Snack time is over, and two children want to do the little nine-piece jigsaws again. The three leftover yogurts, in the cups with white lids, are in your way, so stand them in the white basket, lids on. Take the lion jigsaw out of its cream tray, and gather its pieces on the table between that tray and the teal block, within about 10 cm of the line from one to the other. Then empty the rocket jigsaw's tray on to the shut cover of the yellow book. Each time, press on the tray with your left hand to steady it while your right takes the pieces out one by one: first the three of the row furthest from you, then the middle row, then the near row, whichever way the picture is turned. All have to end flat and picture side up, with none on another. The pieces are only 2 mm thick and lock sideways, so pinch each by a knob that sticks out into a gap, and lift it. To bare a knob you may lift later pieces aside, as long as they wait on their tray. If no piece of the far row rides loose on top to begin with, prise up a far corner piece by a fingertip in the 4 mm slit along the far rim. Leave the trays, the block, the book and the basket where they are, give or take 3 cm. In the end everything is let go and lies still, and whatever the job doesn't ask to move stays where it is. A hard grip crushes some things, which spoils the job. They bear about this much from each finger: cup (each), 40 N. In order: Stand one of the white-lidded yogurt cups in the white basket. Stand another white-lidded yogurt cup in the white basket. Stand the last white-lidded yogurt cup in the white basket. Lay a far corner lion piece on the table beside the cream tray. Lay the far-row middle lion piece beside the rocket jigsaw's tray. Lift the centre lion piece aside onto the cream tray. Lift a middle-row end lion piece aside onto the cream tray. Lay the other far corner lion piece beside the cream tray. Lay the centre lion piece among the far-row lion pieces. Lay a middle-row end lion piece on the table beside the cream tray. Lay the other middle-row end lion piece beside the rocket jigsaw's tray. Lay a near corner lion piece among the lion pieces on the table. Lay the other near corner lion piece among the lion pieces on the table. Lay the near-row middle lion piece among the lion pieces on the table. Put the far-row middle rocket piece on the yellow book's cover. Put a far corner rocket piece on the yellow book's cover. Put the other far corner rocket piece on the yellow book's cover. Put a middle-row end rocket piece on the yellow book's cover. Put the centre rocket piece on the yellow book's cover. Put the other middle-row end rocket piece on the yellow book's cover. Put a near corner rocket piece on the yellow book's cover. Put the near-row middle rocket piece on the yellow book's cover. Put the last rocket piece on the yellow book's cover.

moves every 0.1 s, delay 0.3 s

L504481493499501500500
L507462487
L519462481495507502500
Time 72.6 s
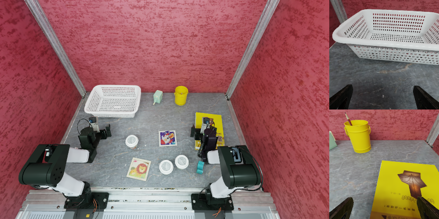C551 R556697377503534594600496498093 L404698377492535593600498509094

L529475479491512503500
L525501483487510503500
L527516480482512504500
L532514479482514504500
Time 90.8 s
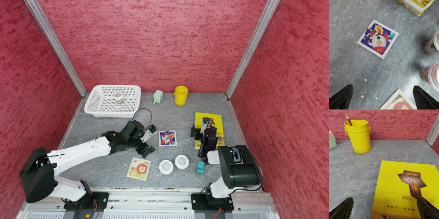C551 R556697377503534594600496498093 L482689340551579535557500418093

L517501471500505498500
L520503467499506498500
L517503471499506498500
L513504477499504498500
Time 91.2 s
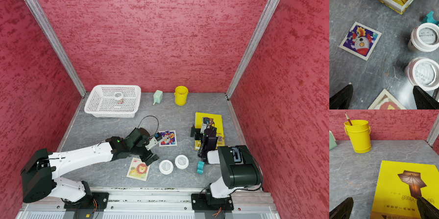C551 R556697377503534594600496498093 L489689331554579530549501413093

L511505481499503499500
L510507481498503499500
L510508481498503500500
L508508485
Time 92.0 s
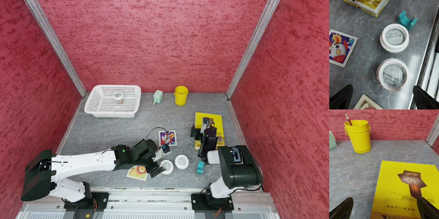C551 R556697377503534594600496498093 L498690318558578523538500407093

L506504490499501500500
L505503493
L504501496
L503501498
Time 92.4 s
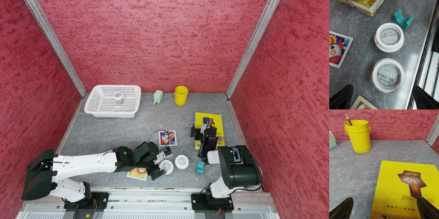C551 R556697377503534594600496498093 L499691315558578522536500407093

L503501498
L503500498
L503500498
L502500498
L502501498
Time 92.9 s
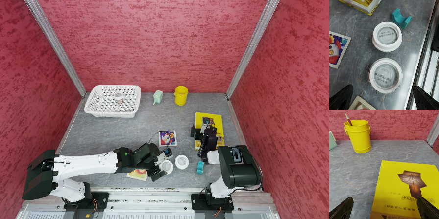C551 R556697377503534594600496498093 L500691315558578522536500407093

hold
hold
hold
hold
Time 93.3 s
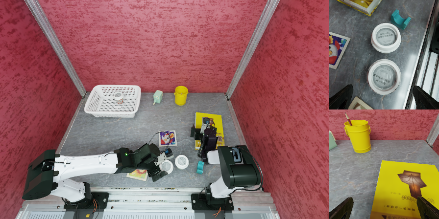C551 R556697377503534594600496498093 L500691314559578522536499407093

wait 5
L504512501
L509521503
L509522503
L508522502
L508515502
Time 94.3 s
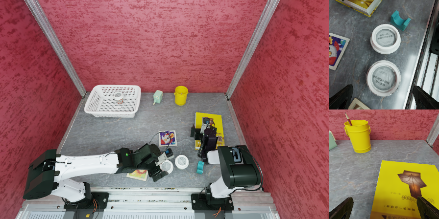C551 R556697377503534594600496498093 L502693315559578522536499407093

L509512503
L506509502
L505508502
L503507501
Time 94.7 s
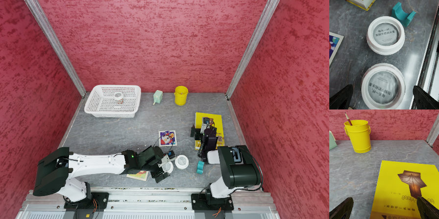C551 R556697377503534594600496498093 L504700315558579522536499407093

L503509501
L502511501
L502511501
L502510501
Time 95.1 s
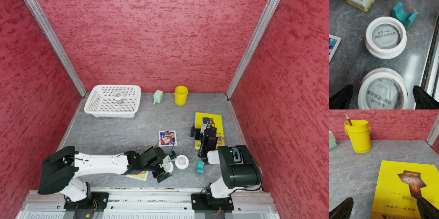C551 R556697377503534594600496498093 L505702316559578522536499407093

L501507501500501500495
L501504500500501500495
L500503500500501500494
L499503499500501500494
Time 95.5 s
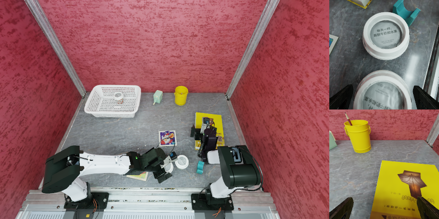C551 R556697377503534594600496498093 L506705316559578522536499407092

L499503499500501500494
L498503499500501501494
L499503499500501501494
L499502499500501500494
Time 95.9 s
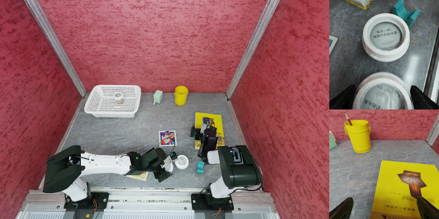C551 R556697377503534594600496498093 L507705316559578522536499407083

L499502499500500500494
L499501500500500500494
L500499500500500500494
L501498501500500500494
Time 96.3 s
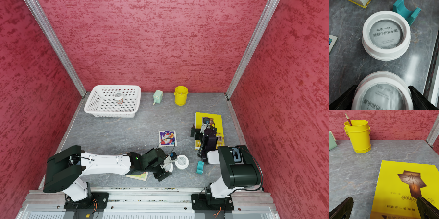C551 R556697377503534594600496498093 L506706316559578522536499407074

L501499500500500500494
L501498500500500500495
L501498500500500500495
L500499501500500500507
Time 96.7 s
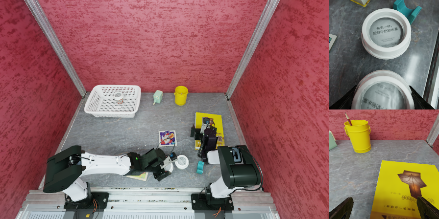C551 R556697377503534594600496498093 L506706316559578522536499407070

L500499501
L499490502
L498481504500499500500
L489465517500495500500
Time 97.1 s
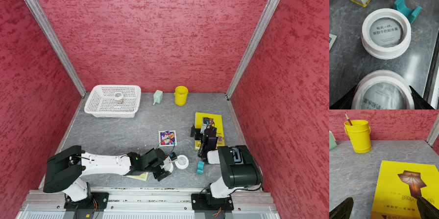C551 R556697377503534594600496498093 L506706316559578522536499407070

L482450530500491499500
L476436542501487497500
L475430545502486496500
L472436542501487497500
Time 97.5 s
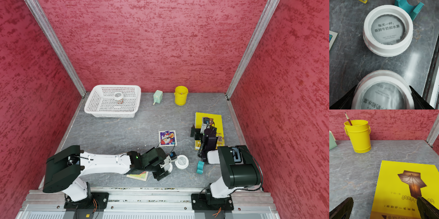C551 R556697377503534594600496498093 L503703319554581523539499408070

L468443540500487499500
L467458538500488500500
L469469535500489500500
L471476532500491499500
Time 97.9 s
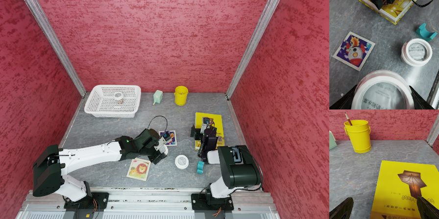C551 R556697377503534594600496498093 L496684335553578533554499416070

L481480520500494498500
L483481523501495497500
L483483527502494496500
L479484536502492496500
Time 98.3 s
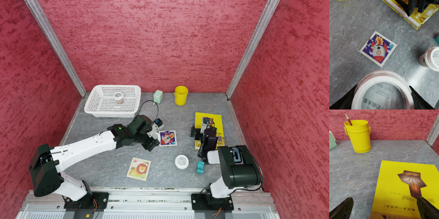C551 R556697377503534594600496498093 L486679346546580539564500423070

L485486528502494497500
L487488528502494497500
L486490529501494497500
L480490537501492497500
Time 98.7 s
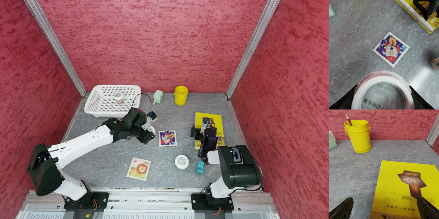C551 R556697377503534594600496498093 L479677355543580543571500429070

L485489530502494497500
L486489529502494497500
L486489530502494497500
L481489539502492497500
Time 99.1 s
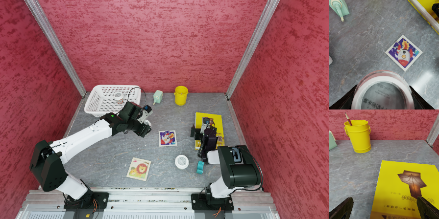C551 R556697377503534594600496498093 L473677365539580546577500436070

L484489531503494497500
L484490530502494497500
L485489530503494497500
L481488539503492497500
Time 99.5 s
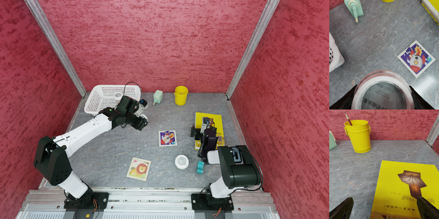C551 R556697377503534594600496498093 L467677374535580549582500442070

L484489531503493498500
L484489531503493498500
L483489532502493498500
L477489539502491498500
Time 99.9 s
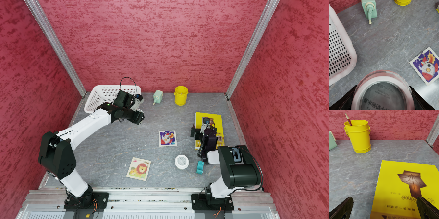C551 R556697377503534594600496498093 L461677384531580552586499449070

L481491531502493498500
L481492529502493498500
L481492530502492498500
L477490538502490498500
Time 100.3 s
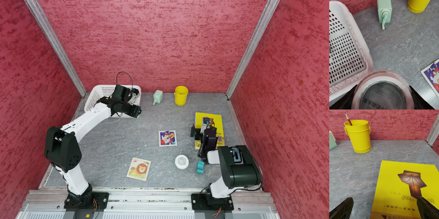C551 R556697377503534594600496498093 L455677394527579554590499456070

L481490530502492498500
L479492529502491499500
L479492530501490499500
L475491538502488498500
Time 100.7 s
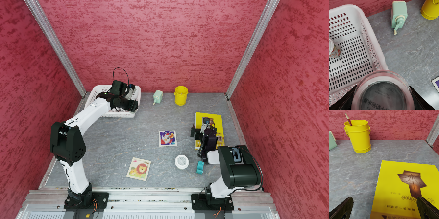C551 R556697377503534594600496498093 L450677403524579556592500462070

L478492530502490498500
L475498528501489499500
L476501529501488499500
L475503536502487499500
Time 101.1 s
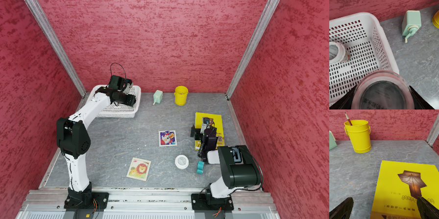C551 R556697377503534594600496498093 L444677413520579559595499469070

L477516531501489499500
L479527522501492499500
L484534516501495499500
L490535514503496498500
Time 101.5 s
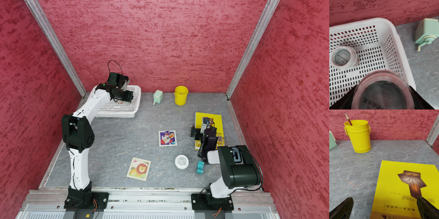C551 R556697377503534594600496498093 L439680422514579559597500477070

L493534514504497498500
L495529513505498498500
L495521514506498498500
L495513514506498498500
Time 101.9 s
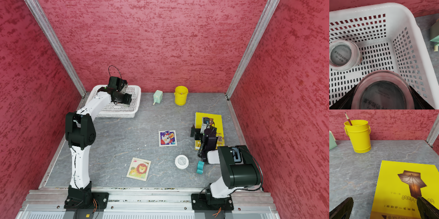C551 R556697377503534594600496498093 L435694423512581557598500480070

L495509513506498498500
L495507511505498498500
L495508509504498499500
L495508508504498499500
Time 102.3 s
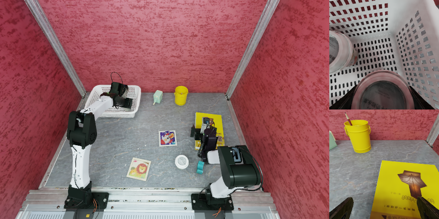C551 R556697377503534594600496498093 L435701424512581558598500480070

L495508507503498499500
L495508506503498499500
L495508506503498499500
L496507506503498499500
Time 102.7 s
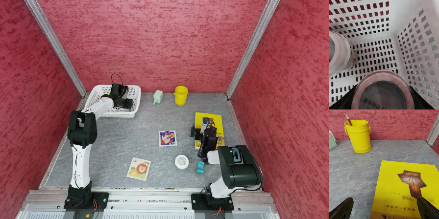C551 R556697377503534594600496498093 L435704425512580559598500480070

L495504506503498499500
L495504504
L495504504501498499518
L495505503501498499518
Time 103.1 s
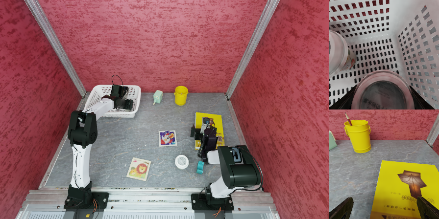C551 R556697377503534594600496498093 L435705425512579560598500480070

L495505503501498499511
L495505501
L496506500
L498505499
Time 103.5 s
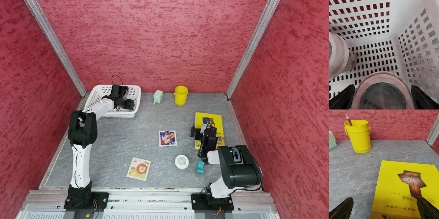C551 R556697377503534594600496498093 L435704426513578562598500480087

L500503499
L500502499
L501500499
hold
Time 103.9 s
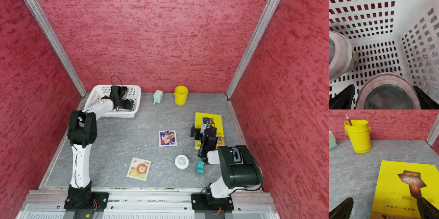C551 R556697377503534594600496498093 L434706426512578562598499482087

L500479493
L498457487
L498437480
L499414477
L500419485505500499506
L510431481505503499506
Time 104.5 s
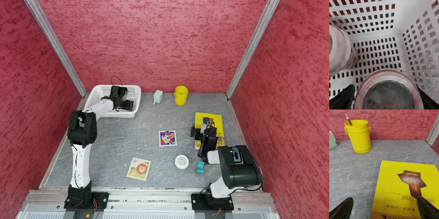C551 R556697377503534594600496498093 L433706423511581558598499482087

L518453471502507500500
L523468463499509501500
L530477458499511501500
L534480458501513500500
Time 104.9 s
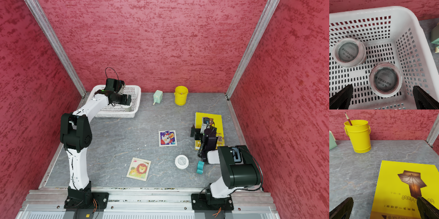C551 R556697377503534594600496498093 L433687420512578562598499482093

L535482459502514500500
L536482463504514499500
L537480466506514498500
L537479467506514498500
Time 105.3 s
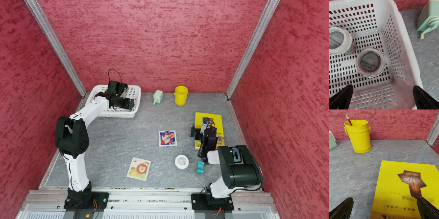C551 R556697377503534594600496498093 L442687407517581556596499473093

L537478467506514498500
L537477468507514498500
L536479467506514498500
L536480466506514497500
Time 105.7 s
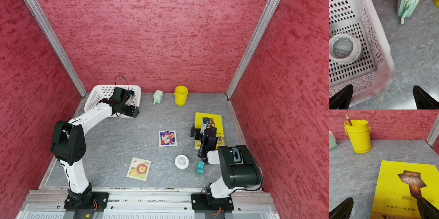C551 R556697377503534594600496498093 L452688396523582553593498462093

L535481467506514497500
L535482466506513497500
L535482466505513497500
L536482466505513497500
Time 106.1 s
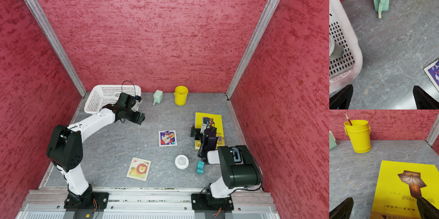C551 R556697377503534594600496498093 L462689385529581550587498451093

L535482466505513497500
L534483466505513497500
L533484465505513497500
L533484466505512497500
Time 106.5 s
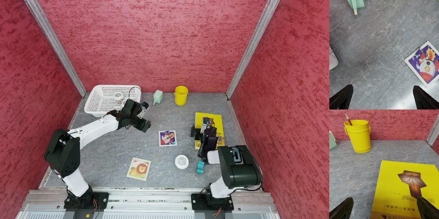C551 R556697377503534594600496498093 L473690374536581546581498441093

L532484466505512497500
L532484466505511497500
L531484467504511497500
L531484467504511497500
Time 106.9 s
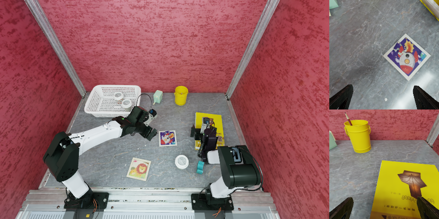C551 R556697377503534594600496498093 L484691363542581541572498431093

L531485467504510496500
L531486467504510496500
L531488466503510497500
L531488467503510497500
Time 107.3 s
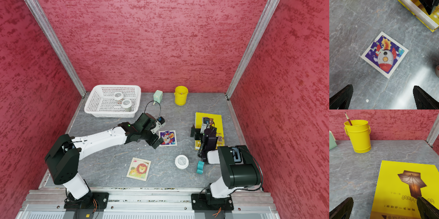C551 R556697377503534594600496498093 L494691352547580536563498422093

L531489468503509497500
L532491469502509497500
L533493470502509498500
L533493472502509498500
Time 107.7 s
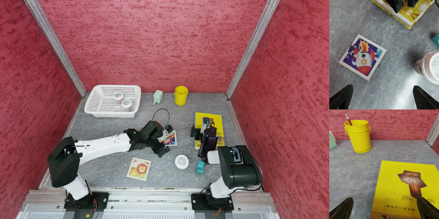C551 R556697377503534594600496498093 L503691340552580531553498415093

L527489481503506497500
L523486485503505496500
L521485488503505496500
L521485489503504496500
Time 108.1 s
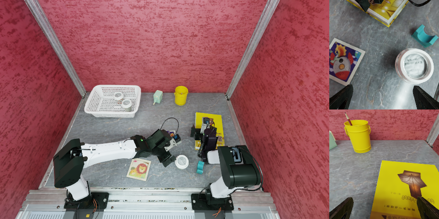C551 R556697377503534594600496498093 L512694330554581524544498410093

L520486490502504496500
L518487489502504497500
L516487491502504497500
L515486492502503497500
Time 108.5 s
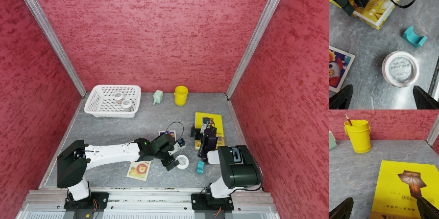C551 R556697377503534594600496498093 L515694326555580523540498408093

L514487493502503497500
L514487493502503497500
L513487493502503497500
L511487495502502497500
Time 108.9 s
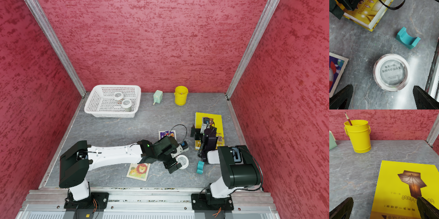C551 R556697377503534594600496498093 L518694323556580521537498407093

L509486497502502497500
L508486499502501497500
L508486499502501497500
L508486499502501497500
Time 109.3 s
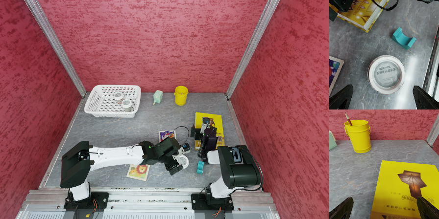C551 R556697377503534594600496498093 L519694322556580520536498407093

L508486499502501497500
L506488499502501497500
L503493499
L500496500
L500497501
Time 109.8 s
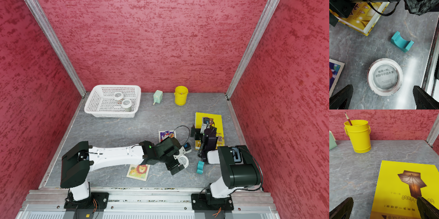C551 R556697377503534594600496498093 L521692322558578521535499406093

L500497500
L500497500
L500497500
L500497500
L500497500
L500497500
L500497500
L500497500
L500497500
L505508500
L509517501
L509519501
L508528501
L505535501498500504500
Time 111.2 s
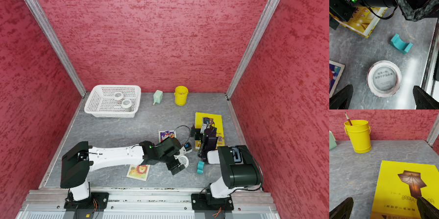C551 R556697377503534594600496498093 L523691322560577522535499406093

L504537501498500504500
L501532500498500504500
L500530500498500504500
L500529499498500504500
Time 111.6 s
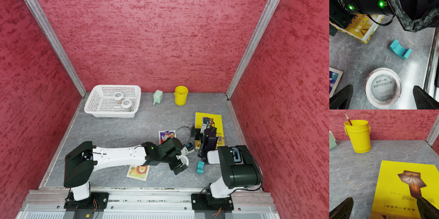C551 R556697377503534594600496498093 L526694323562576522535499406093

L499531499498500505500
L499533499498500505500
L499533499498500505500
L498532499498500505500
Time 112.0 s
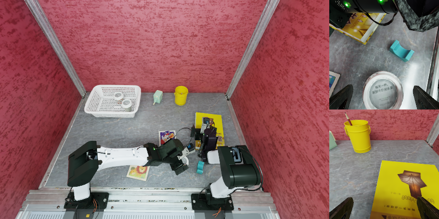C551 R556697377503534594600496498093 L527696323562575522535499406093

L497529499498500505495
L495527498498500505495
L495525498498500505494
L494525498498500505494
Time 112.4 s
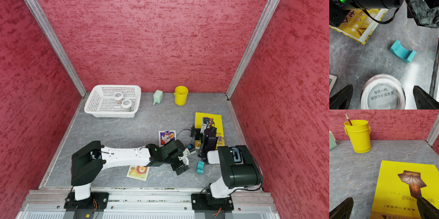C551 R556697377503534594600496498093 L529698324562575523535499406091

L494525498498500506494
L493526497497500506494
L494523498498500506494
L495515498498500504494
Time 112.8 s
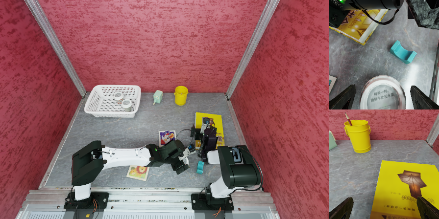C551 R556697377503534594600496498093 L529699324563575523535499406083

L498505499499499501494
L498500499500499500494
L499499499500500500494
L500498500500500500494
